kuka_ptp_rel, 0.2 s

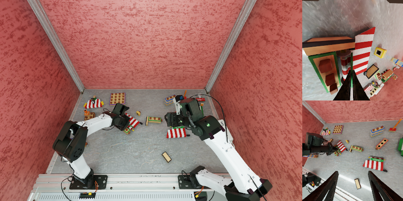R joints 29 63 77 -58 -1 19, 258 -155 293, 61 37 -70, 27 -93 -25, 68. L joints -26 101 61 -24 6 -80, 355 116 43, 34 -28 -90, 72 -54 44, 4. Camera -122 -36 893, 63 -1 -77, -1 -100 1

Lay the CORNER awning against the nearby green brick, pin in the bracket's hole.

R: GRIP(69.1)
L: PTP_REL {A1 0.45, A2 0.13, A3 0.22, A4 -0.08, A5 0.19, A6 0.41}
L: GRIP(0.0)
